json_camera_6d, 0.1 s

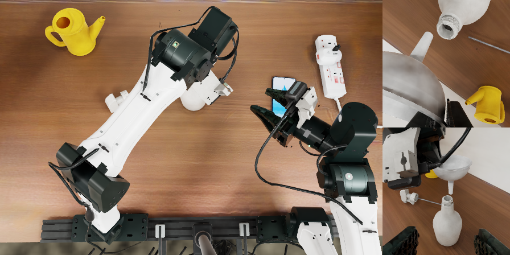R 159 -55 682, -74 -54 40, 65 -72 23, 43. L -11 -148 737, -9 -22 97, -73 68 8, 6. Camera 929, 0 -30 -95
{"right": {"position": [0.159, -0.055, 0.682], "rotation": [-0.160, -0.431, -0.888, 0.650, -0.723, 0.234], "gripper": 0.043}, "left": {"position": [-0.011, -0.148, 0.737], "rotation": [0.676, 0.704, 0.217, -0.731, 0.677, 0.083], "gripper": 0.006}}

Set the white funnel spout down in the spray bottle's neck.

{"right": {"position": [0.159, -0.055, 0.682], "rotation": [-0.160, -0.430, -0.889, 0.650, -0.723, 0.233], "gripper": 0.044}, "left": {"position": [-0.017, -0.147, 0.740], "rotation": [0.656, 0.716, 0.239, -0.746, 0.663, 0.060], "gripper": 0.000}}
